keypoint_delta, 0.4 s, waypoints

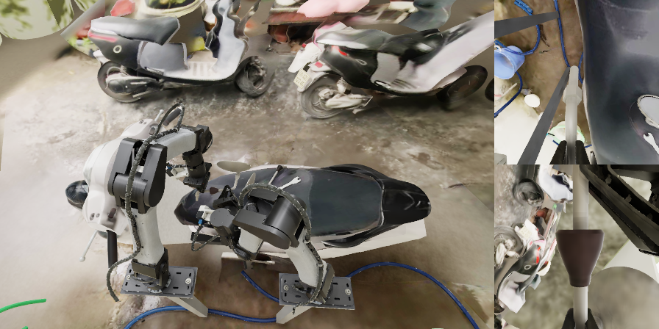R -64 780 435, -9 16 98, -41 -90 11, 8. L -156 811 453, 6 98 -18, 26 16 95, 8. Camera 1834, 0 82 57, 100 0 0

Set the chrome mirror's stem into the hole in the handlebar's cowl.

R499488503495483502504497499 L501501499502498495506501510
